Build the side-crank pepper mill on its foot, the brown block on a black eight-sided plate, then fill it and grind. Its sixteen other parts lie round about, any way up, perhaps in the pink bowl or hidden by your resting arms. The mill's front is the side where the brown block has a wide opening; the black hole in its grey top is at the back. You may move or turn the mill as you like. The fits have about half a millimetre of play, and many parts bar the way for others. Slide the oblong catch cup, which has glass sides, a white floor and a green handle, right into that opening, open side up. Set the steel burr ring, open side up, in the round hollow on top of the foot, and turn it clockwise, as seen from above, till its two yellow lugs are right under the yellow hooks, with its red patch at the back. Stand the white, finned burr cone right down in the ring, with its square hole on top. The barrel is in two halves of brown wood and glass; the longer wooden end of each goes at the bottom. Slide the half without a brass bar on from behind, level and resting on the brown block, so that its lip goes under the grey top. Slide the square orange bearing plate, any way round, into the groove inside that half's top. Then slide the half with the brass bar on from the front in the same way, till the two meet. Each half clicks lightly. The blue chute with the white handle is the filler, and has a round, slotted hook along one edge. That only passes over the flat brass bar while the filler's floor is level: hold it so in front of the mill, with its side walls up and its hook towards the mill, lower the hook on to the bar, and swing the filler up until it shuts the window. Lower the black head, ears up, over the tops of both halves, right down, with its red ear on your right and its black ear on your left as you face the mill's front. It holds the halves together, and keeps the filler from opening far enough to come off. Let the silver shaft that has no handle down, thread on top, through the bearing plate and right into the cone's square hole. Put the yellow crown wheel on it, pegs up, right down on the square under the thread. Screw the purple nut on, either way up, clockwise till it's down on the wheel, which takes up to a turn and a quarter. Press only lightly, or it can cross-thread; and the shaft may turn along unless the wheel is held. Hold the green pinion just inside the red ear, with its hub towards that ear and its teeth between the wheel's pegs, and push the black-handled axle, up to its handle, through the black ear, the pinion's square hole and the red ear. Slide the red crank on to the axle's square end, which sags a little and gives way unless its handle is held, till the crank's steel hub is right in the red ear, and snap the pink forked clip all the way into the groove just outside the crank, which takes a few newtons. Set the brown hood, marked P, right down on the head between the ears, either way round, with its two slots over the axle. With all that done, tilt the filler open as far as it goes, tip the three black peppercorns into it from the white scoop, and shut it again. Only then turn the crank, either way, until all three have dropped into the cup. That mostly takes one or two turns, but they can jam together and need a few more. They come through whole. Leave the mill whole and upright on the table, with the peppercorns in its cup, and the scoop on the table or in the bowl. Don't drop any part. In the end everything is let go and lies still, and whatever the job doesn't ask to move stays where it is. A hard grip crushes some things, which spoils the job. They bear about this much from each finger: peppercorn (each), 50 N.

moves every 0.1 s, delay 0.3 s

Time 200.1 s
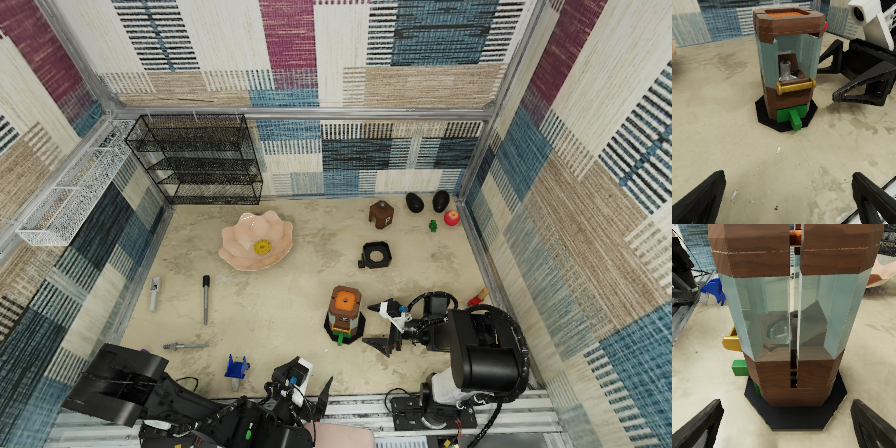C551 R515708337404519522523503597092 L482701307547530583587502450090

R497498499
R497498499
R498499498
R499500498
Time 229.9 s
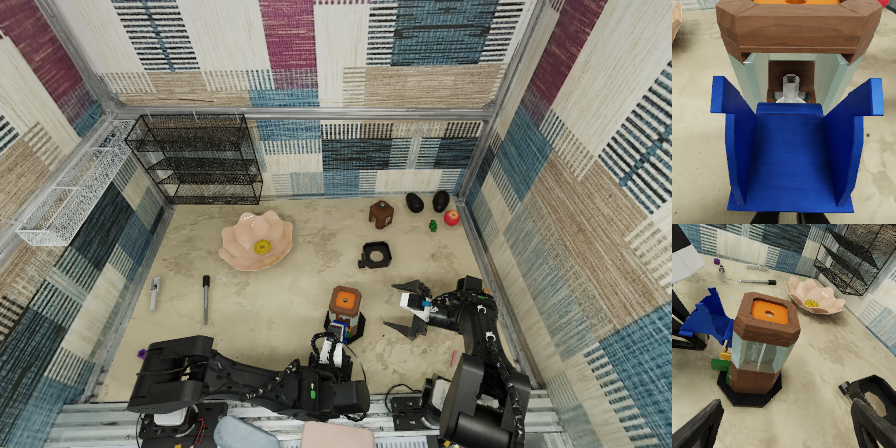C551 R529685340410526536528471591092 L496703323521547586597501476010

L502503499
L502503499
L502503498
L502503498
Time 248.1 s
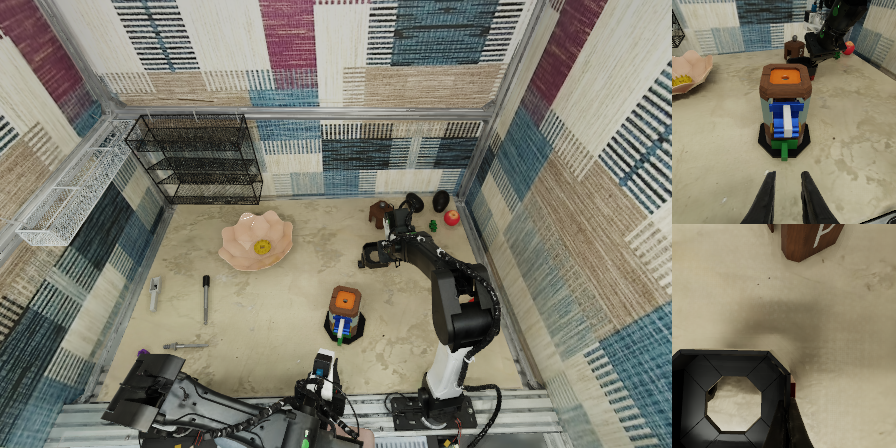C551 R539708395494586551599500512003 L493681306525531592596500474018

R500467501
R500472502
R501479500
R500480500
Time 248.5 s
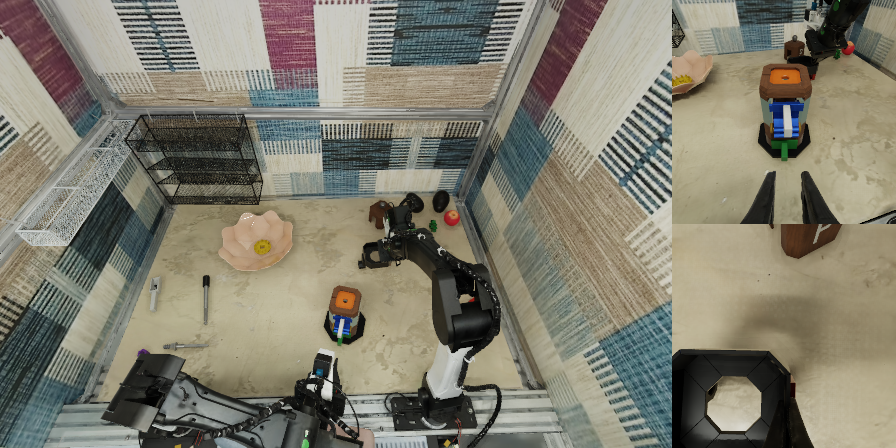C551 R539706395494587548599500512004 L493681306525531592596500474018

R500479502504500501497
R500478503504500501497
R500480504504500501497
R500485504504500501497
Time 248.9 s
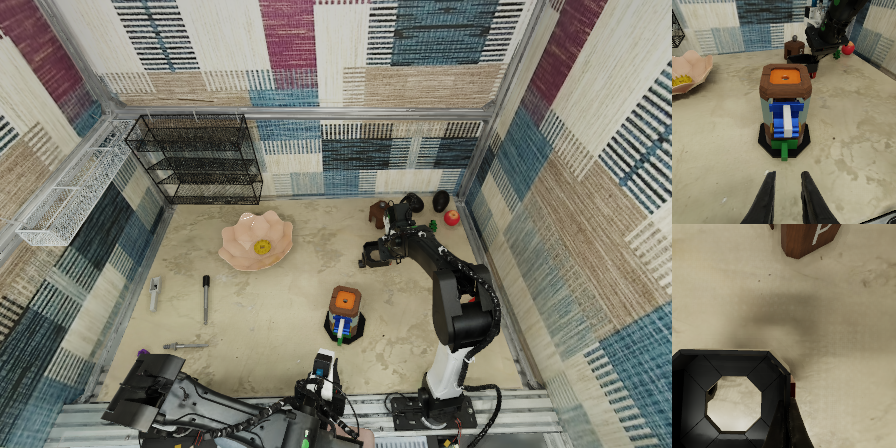C551 R540705394495588547599500512004 L493681306525531592596500474018

R500494502
hold
R499503499
R500503500
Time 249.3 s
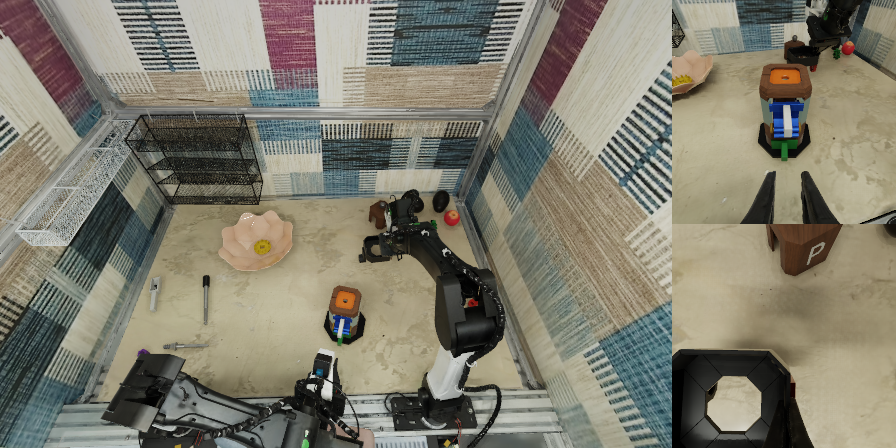C551 R540699395494586551599500512004 L493681306525531592596500474018

R500503500
R500503500
R500503499
R500503500
R500503499
R500503500
R500503500
R492499498503495499497 L495499507496500496516
R485495496506490499497 L490498513492499492516
R472485492513480498497 L479495527483497482515
R459470491521472497497 L473488538474496471506
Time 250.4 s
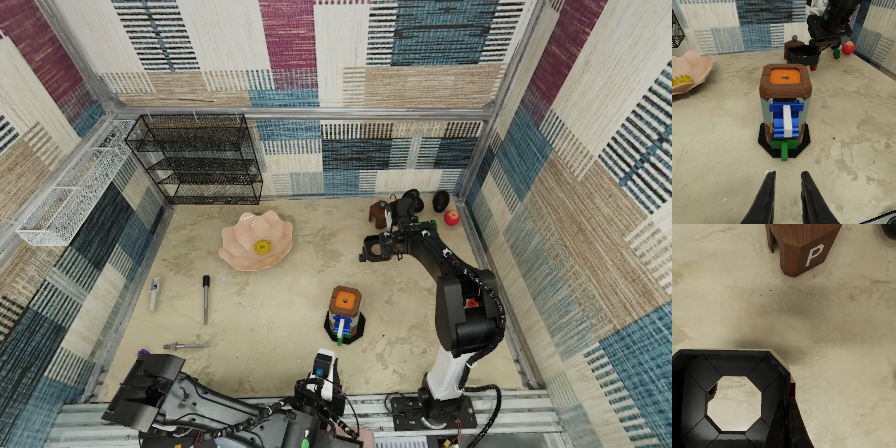C551 R540699395494586551599500512004 L493681306525531592596500474021

R446457492529463497497 L470485544468496462500
R440451494533459498497 L474485542466498458500
R438451495535457497497 L480488538465501457500
R437452493536456497497 L484490536465503458500
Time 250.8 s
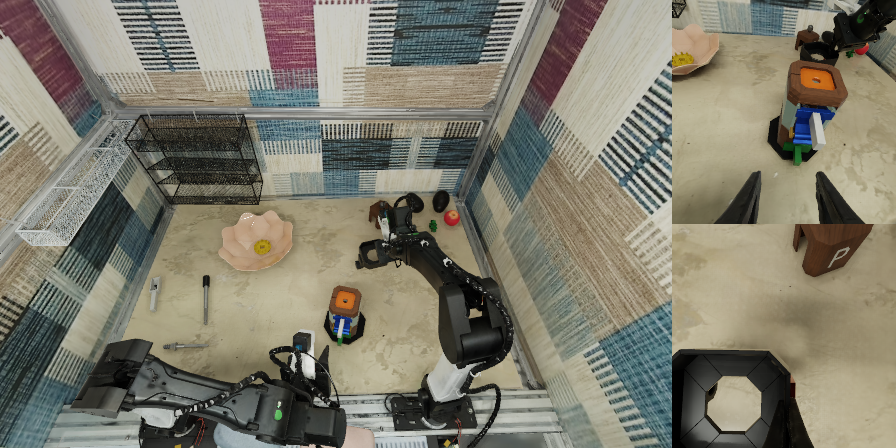C551 R534698391488582556596495527004 L483682316525542588597482481038

R437452492536456497497 L485490534466505457500
R439451490535456497497 L487488532466507456500
R438449489536456497497 L488487529467509455500
R437448485537455497497 L491484526468509454500
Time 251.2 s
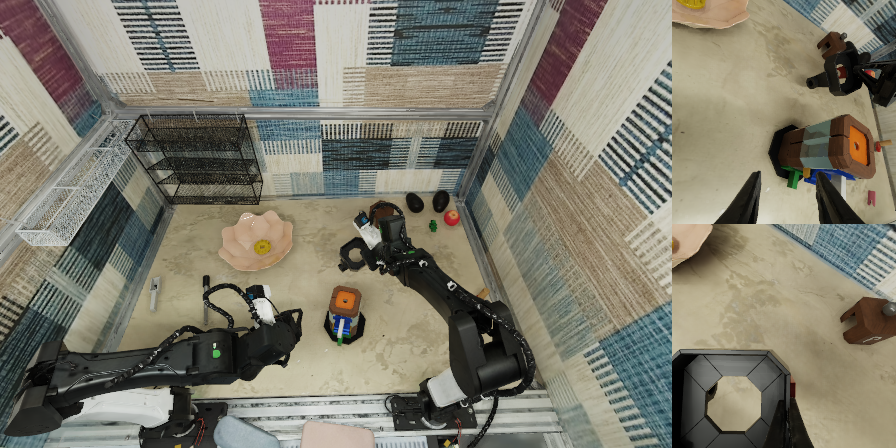C551 R517688388465564568578480560004 L469680334534557575581442507038

R436449481537454498497 L494481523470510453500
R437450480537454498497 L496477523471510453500
R444453483533459499497 L499472524475510454500
R450458485530464499497 L500464525479508455500
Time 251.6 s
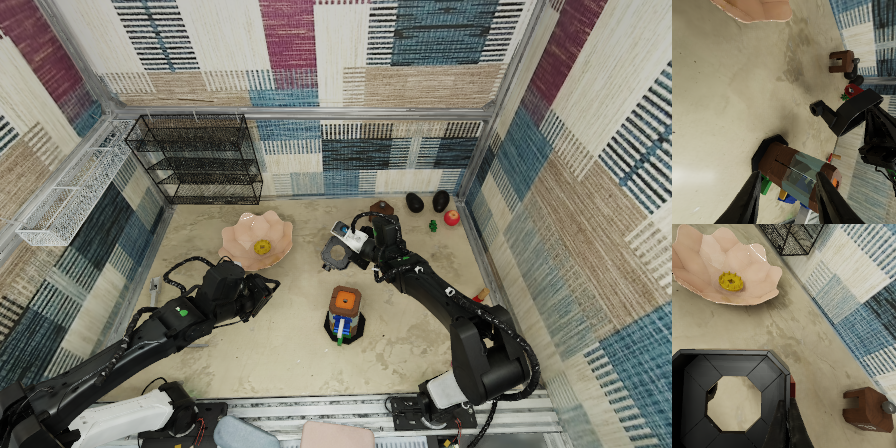C551 R501677385439547564548457577004 L456681349550564558552424538038

R462468487523473500497 L513466521487508463500
R472477488517479500497 L524471518492508470500
R481485492511486500497 L537479515499508479500
R486489495507491501497 L542485516503506485500
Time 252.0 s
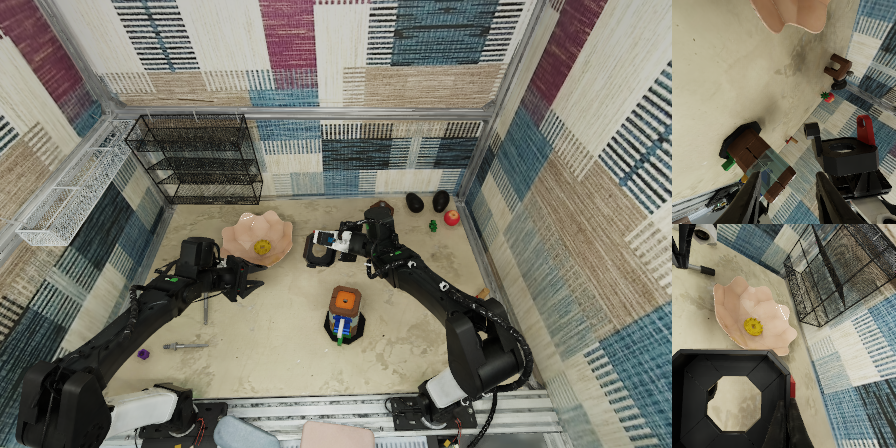C551 R486666382419533549518435574004 L449682360571557542520427565038

R489492496504494501497 L542486516506505490500
R490493496503495501497 L537486517507503492500
R491493497503495502497 L525485518508500493500
R491493497502495502497 L518482517509499494500
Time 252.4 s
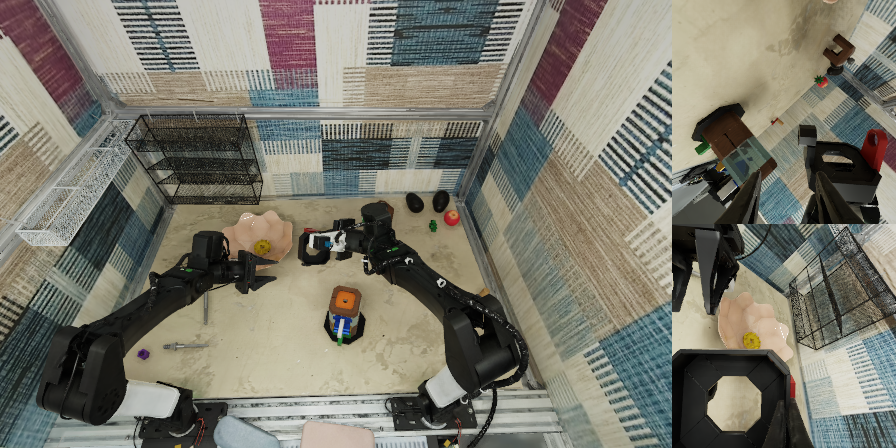C551 R483663380414529543509428569004 L459684363581549532512432572038

R493494498502496502497 L511479514509500495500
R495495499502498501497 L507479510508500495500
R498497499 L505480508507501495500
L505481507506501495500
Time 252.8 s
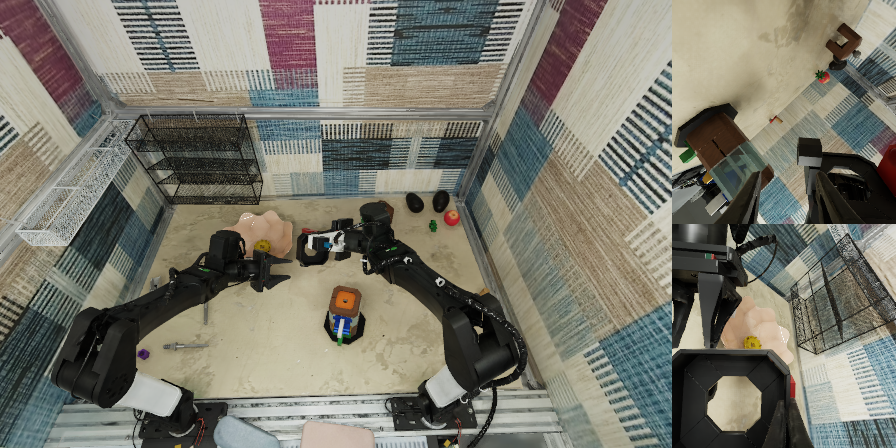C551 R481662380413529540508427568004 L466686366582547532511431572038

L505481506506501496500
L505482505506501496500
L504483504505502496500
L503488502504502497500
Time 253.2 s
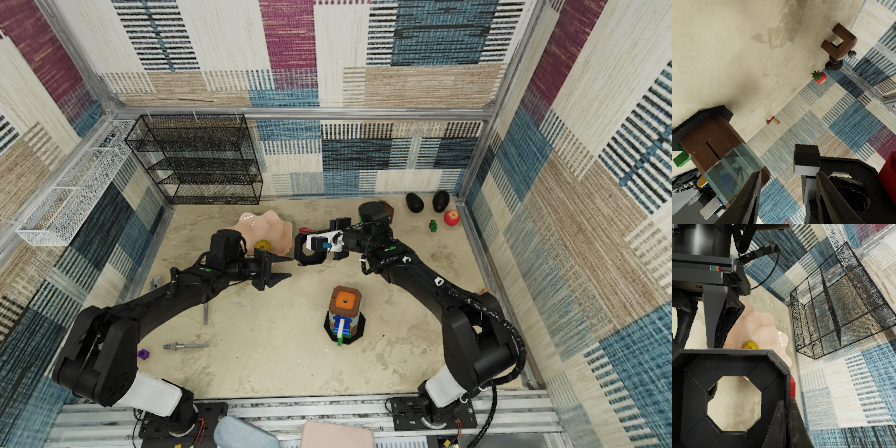C551 R480661379412527539507426567004 L467685367583546533510430571038

L502492500502502498500
L501496499
L500498498
hold
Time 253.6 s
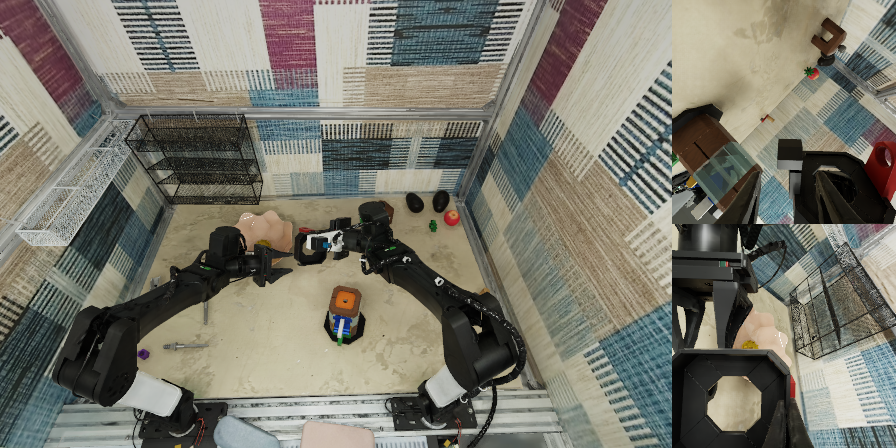C551 R480661379412527539507426567004 L468682369584542535509427568038

hold
hold
hold
L502501501
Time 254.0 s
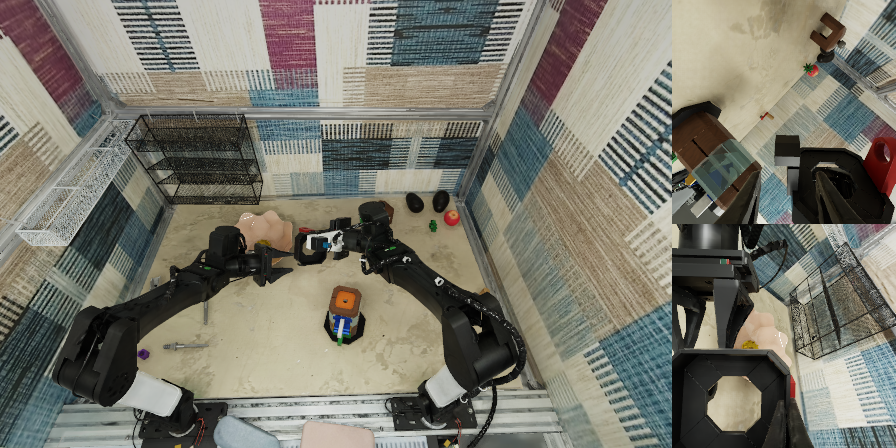C551 R480661379412527539507426567004 L468681368585541534509427568038

L504502502
L510506505501499500500
L516509507
L519513510
L518514512499497501500
L513510512500497501500
L509507511501497501500
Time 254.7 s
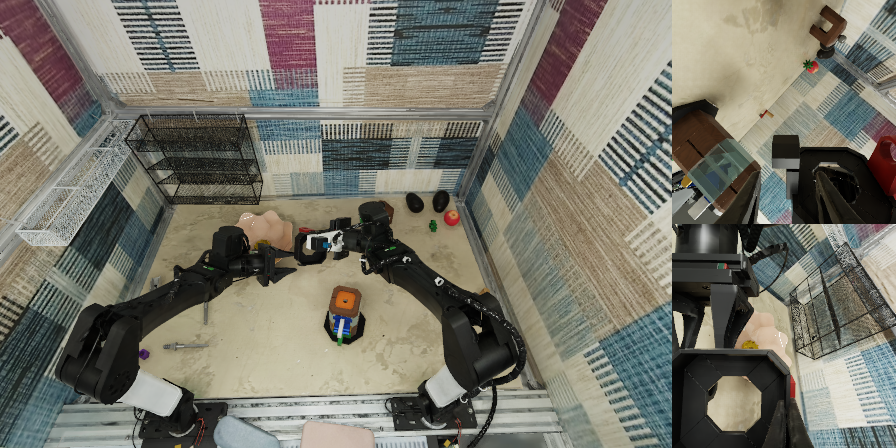C551 R480661379412527539507426567004 L471682368585540533509426567038

L504505508501497501500
L502506506500497501500
L502506505500497501500
L501507504
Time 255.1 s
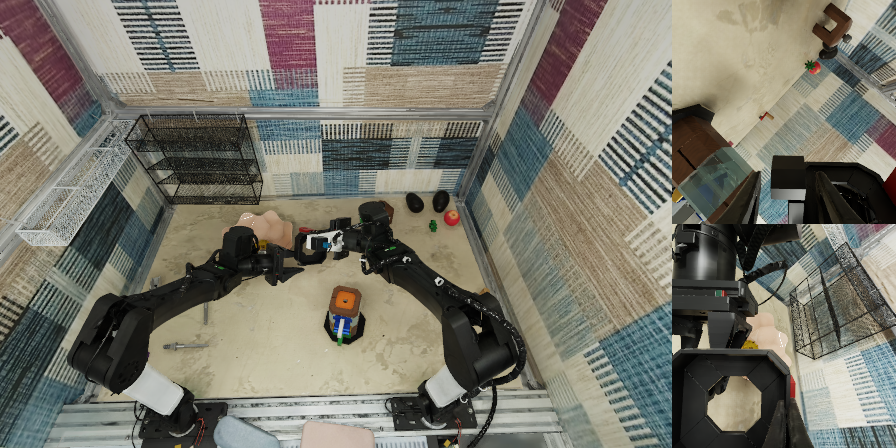C551 R480661380412527539507426567004 L475684370585540533509426567038

L501507504
L501508503
L501508502
L500506501
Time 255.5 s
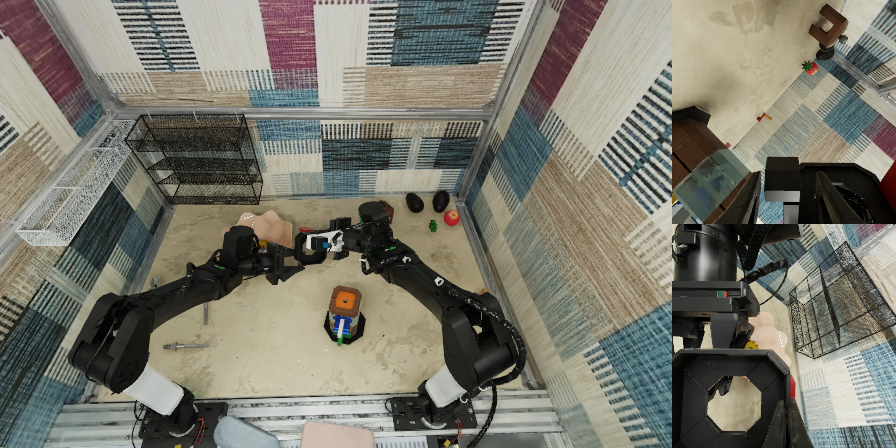C551 R480661380412527540507426567004 L476683371585540534508425566038

L499504500
L499502500
L499502499
L499502499
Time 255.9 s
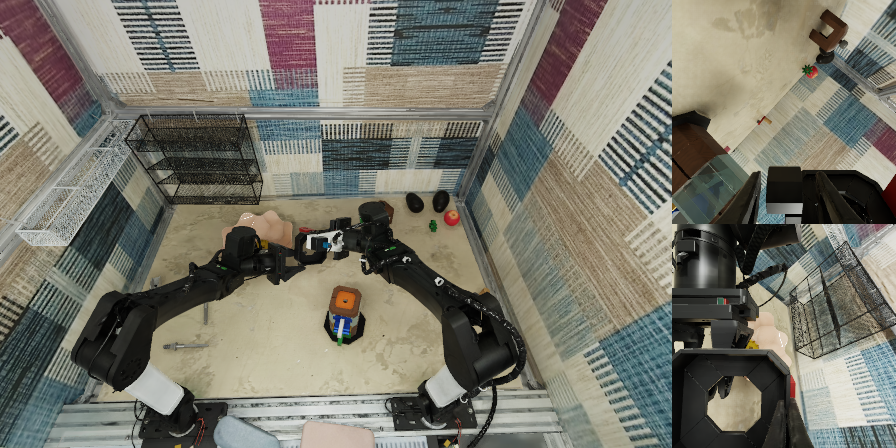C551 R480661380412527539507426567004 L476685372584541535508426566038

L499502499
L499502499
L499502499
L500502499
L500502499
L499502499
L500502499
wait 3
L500500499499500500472
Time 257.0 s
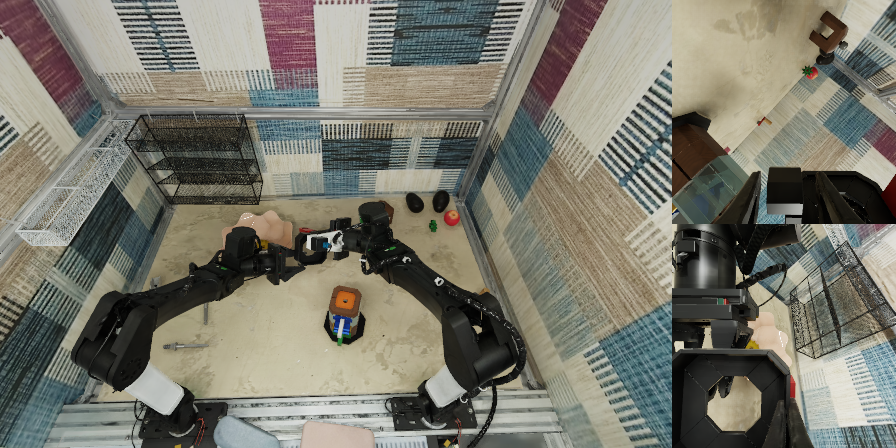C551 R480661380412527539507426567004 L476685372584541536508426567038

L500500499499500500472
L500500500500500500485
L500499500500500500490
R500500500499500500519 L500499500500500500490
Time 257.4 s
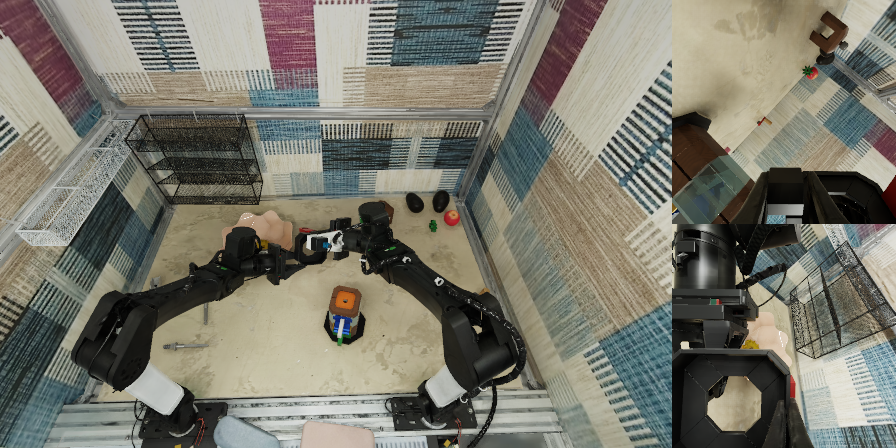C551 R480661380412527540507426567004 L476685372584541536508426567023

R500500500499500500519 L500499500500500500490
R500500500499500500514
hold
hold
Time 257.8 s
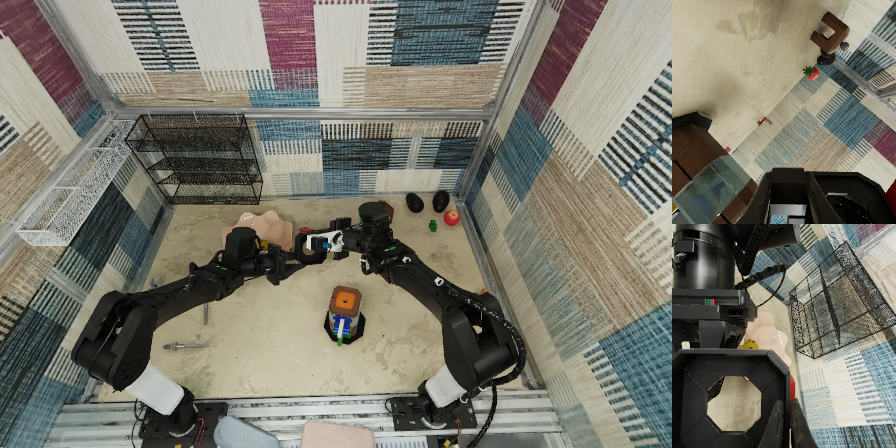C551 R480661380412527540507426567021 L476686371584541535508426567021

hold
R504499499
R509498498
R517495494
R523493490
R526496487
R524500486
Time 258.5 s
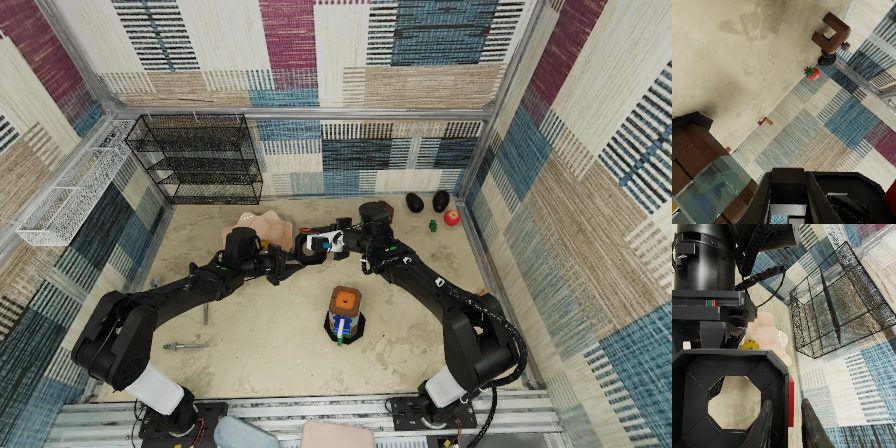C551 R481660379412527540508426567021 L476686371584541535508426567021

R514505489499497498500
R506509492498497498500
R501510495498497498500
R500510496498498499500
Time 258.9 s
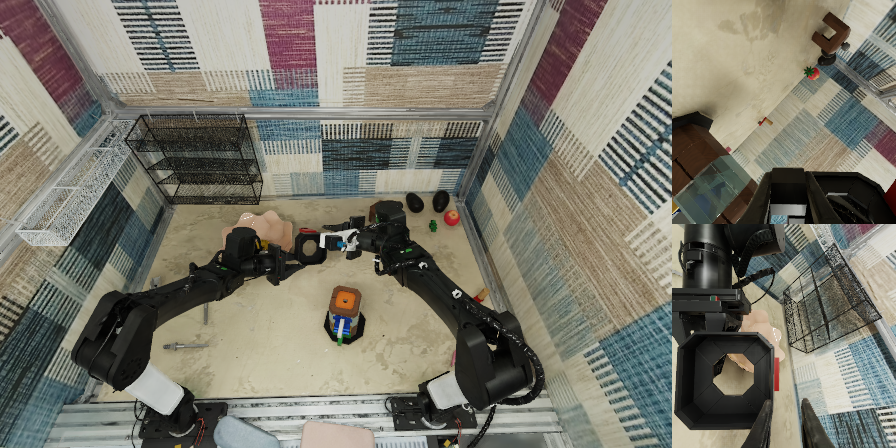C551 R489656377413525542510426566021 L476686371584541535508427567021

R500509497
R500508498
R500505498
R500503499
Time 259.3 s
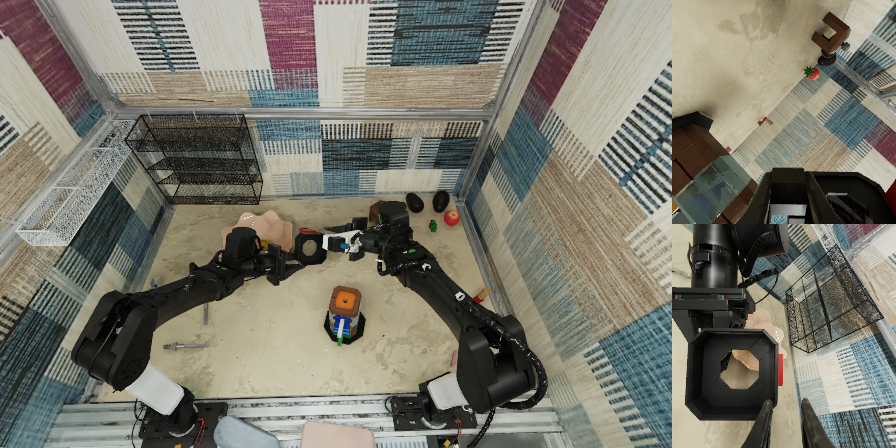C551 R490656376412526541509426567021 L476686371584541535508427567021

R501503500
hold
hold
hold
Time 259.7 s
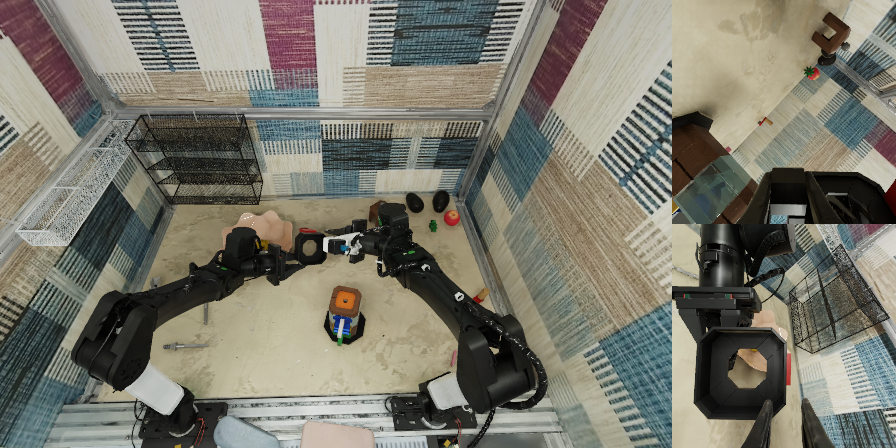C551 R490658375412527539508427568021 L476686371584541535508427567021

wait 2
R504501496496501501500 L502496499505500504490
R509503491491502502500 L504493497509499507490
R522507478479506506500 L509485492519498516490
R532508466469508509500 L512475489529497523490
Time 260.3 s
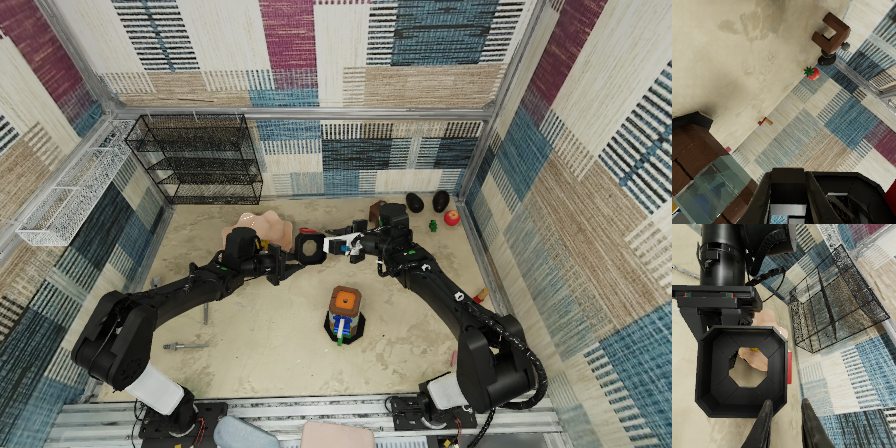C551 R490658375412527539508427568021 L476686371584542536508426567021

R539510458461510511500 L513466488538495530490
R539512455456510513500 L510464491544493535490
R539518452451510514500 L505469495544490537490
R540522448447510514500 L500473498544488538490
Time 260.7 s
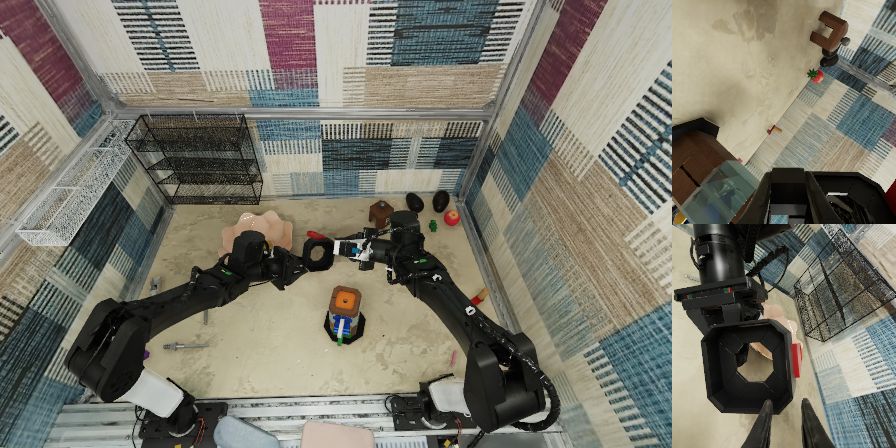C551 R500660367414530541518442580021 L481681366577547544522417551021

R538523447447509514500 L497474500543487539490
R535521446448508515500 L496470500544486538490
R528520449453506514500 L498464499546486538490
R522515453458504513500 L499460499548486539490
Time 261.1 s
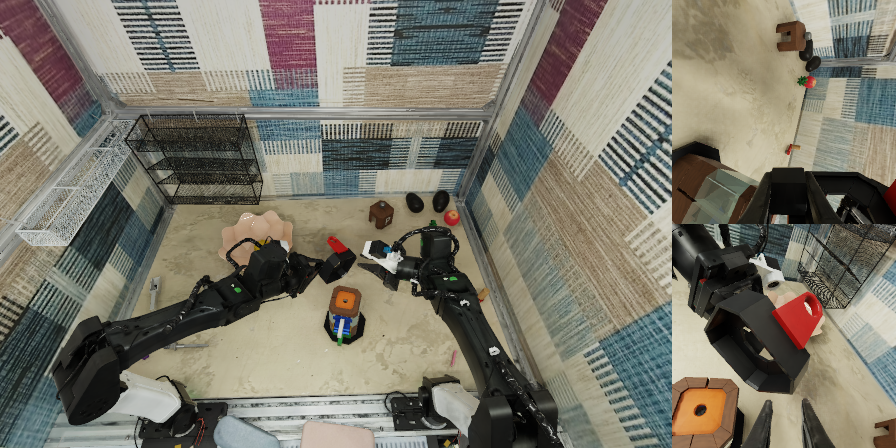C551 R513662357415534541534476591021 L488674361563546562545413519021

R514507460468502512500 L500459500547486537490
R510502466475501510500 L501460500546486536490
R506500470480500509500 L500463500541487532490
R505497473483500508500 L499466498537488528490
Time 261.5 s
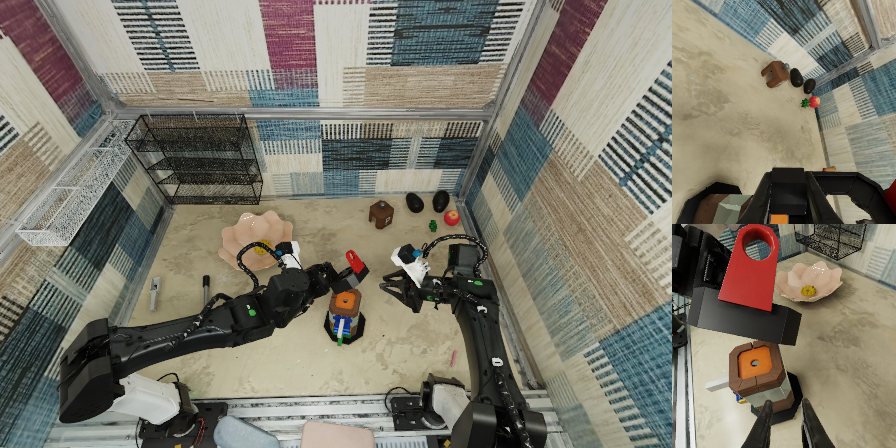C551 R525669345416540536546519587021 L491666356546533582573433487021

R503495479487499507500 L496476496530489525490
R501493483490499506500 L495487493525489523490
R497492487493498505500 L490504486517490523490
R496491491495498504500 L487518480512490522490
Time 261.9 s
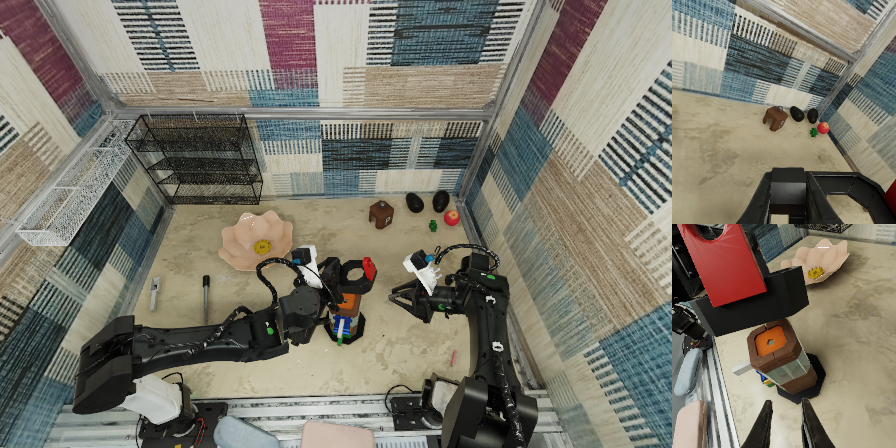C551 R530671338414541531547539579021 L495655355534506594590468470021

R496492493497499504500 L485529480507491519490
R497492495497499504500 L486534484504491516490
R497492496497500504500 L488528492503493511490
R497493496497500504500 L491520497502495506490
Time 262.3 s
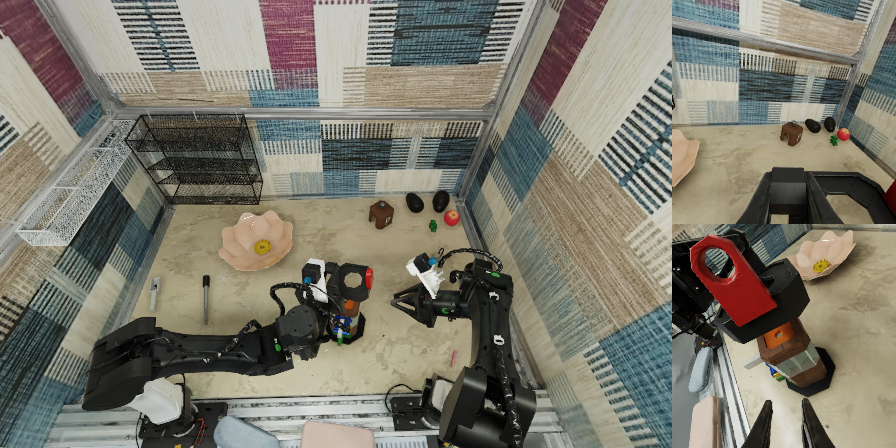C551 R530671335413541528546543578021 L494656350528498596595489472021

R497493497497500503500 L493511500501496503490
R498495498498500502500 L496507500501497502490
R499497499 L497507499500498503490
L498508499500499503490
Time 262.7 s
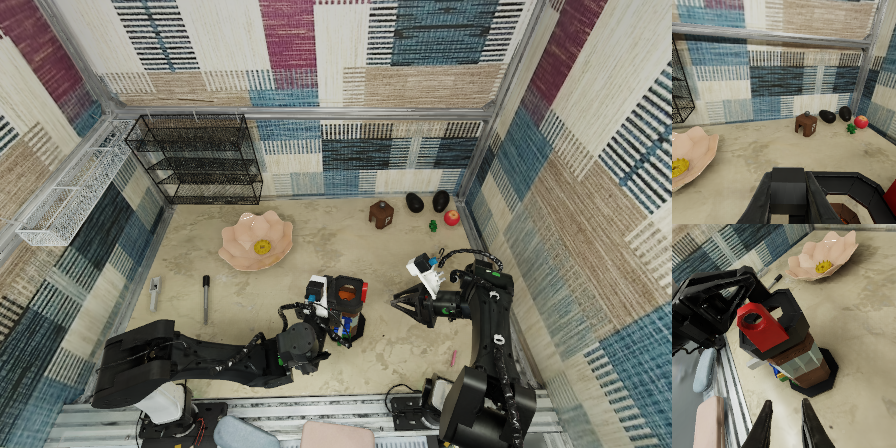C551 R529670334413540528545545578021 L491663347524497597597498476021

L498509499500499504490
L498509499500499504490
L499508499500499504490
L499506499
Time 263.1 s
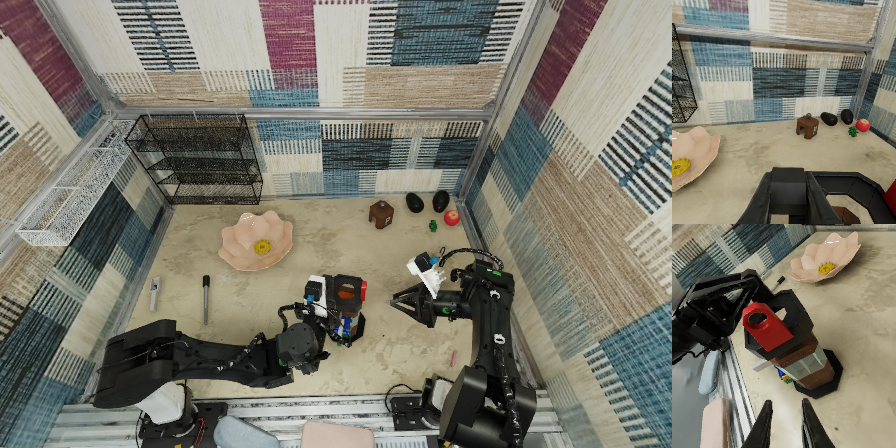C551 R529669334412539527544546577021 L491662347523497597597497477021

L500503499
L499501500
hold
hold
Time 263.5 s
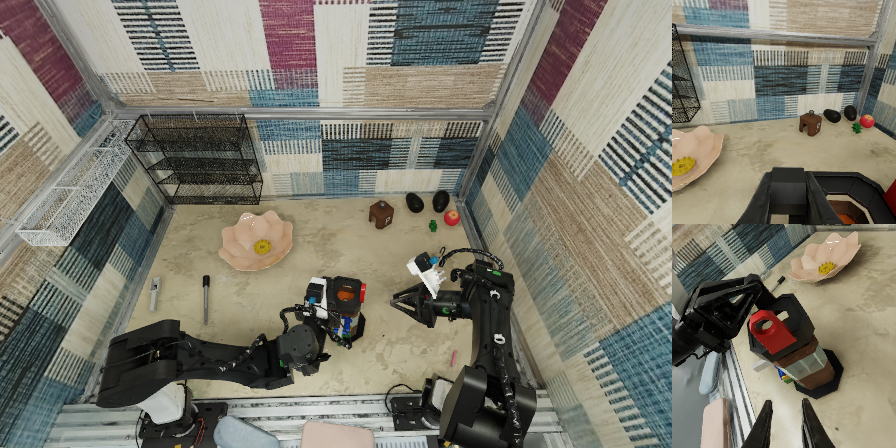C551 R529669334412539527544546577021 L490664346522497598598501478021

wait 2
L500504500
L500509500
L500509500
L500505500
